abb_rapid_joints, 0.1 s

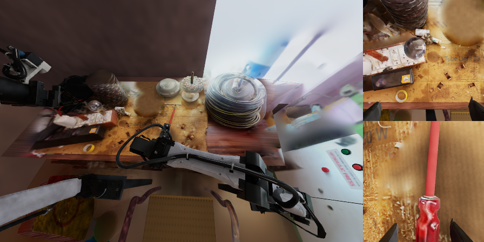R joints 75 147 132 -57 23 80, 210 133 29, 45 18 -87, -10 -96 -25, 55. L joints 13 77 99 -85 6 11, 271 447 298, 46 1 -89, 2 -100 0, 92. Camera 62 6 559, 49 5 -87, 6 -100 -3
T_ROB_R: MoveAbsJ [74.9,147.5,132.5,-56.8,23.5,80.5], vmax, fine, tool0;
T_ROB_R: g_MoveTo 55.0;
T_ROB_L: MoveAbsJ [12.8,77.4,99.2,-85.5,5.7,11.0], vmax, fine, tool0;
T_ROB_L: g_MoveTo 91.8;

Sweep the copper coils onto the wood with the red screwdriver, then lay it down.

T_ROB_R: MoveAbsJ [75.0,147.6,132.6,-57.0,23.2,80.3], vmax, fine, tool0;
T_ROB_R: g_MoveTo 55.6;
